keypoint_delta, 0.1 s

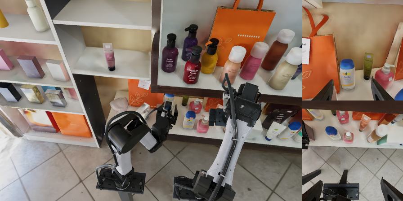R 295 643 448, 8 87 49, 99 -3 -10, 92. L 102 776 634, 27 -4 96, 96 2 -27, 57. Camera 955, 1 76 65, 100 -1 0

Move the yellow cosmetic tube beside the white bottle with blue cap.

R500500500500500500500500500 L517493548503507497513509499
